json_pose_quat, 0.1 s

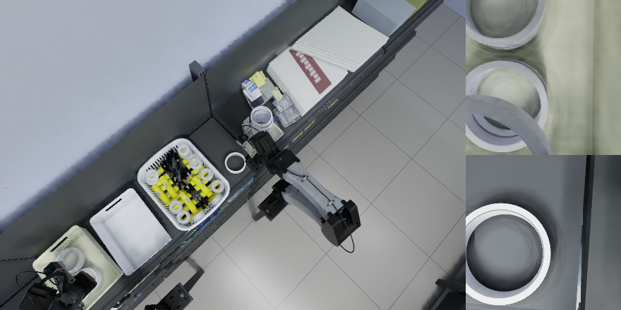R 199 -311 91, 49 5 -87, 8 -100 -1, 30. L 263 404 127, 37 2 -93, 6 -100 0, 9. Camera 23 -47 1083, 22 -21 -95, -68 -73 0
{"right": {"position": [0.199, -0.311, 0.091], "rotation": [0.015, -0.966, -0.039, -0.254], "gripper": 0.030}, "left": {"position": [0.263, 0.404, 0.127], "rotation": [0.005, -0.982, -0.030, -0.186], "gripper": 0.009}}

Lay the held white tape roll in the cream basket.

{"right": {"position": [0.202, -0.310, 0.085]}, "left": {"position": [0.268, 0.403, 0.120], "rotation": [0.007, -0.982, -0.031, -0.186], "gripper": 0.000}}
